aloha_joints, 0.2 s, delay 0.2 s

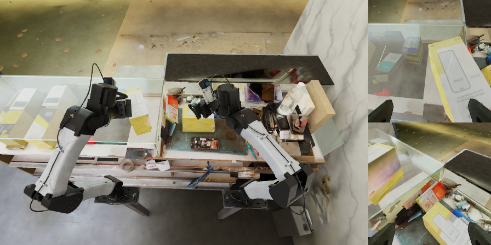R joints 31 76 76 -27 -12 -6, 334 -67 329, 64 63 -43, 70 -71 1, 91. L joints -24 67 93 -71 -24 -18, 274 263 361, 76 10 -64, 9 -99 -5, 92. Camera -178 -28 940, 54 2 -84, 3 -100 -1
[-0.423, 1.165, 1.624, -1.244, -0.413, -0.308, 1.00, 0.544, 1.319, 1.332, -0.473, -0.212, -0.109, 0.98]

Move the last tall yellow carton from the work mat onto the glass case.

[-0.831, 1.169, 1.429, -1.105, -1.009, -0.711, 1.00, 0.191, 1.612, 1.362, -0.568, -0.912, -0.744, 1.00]
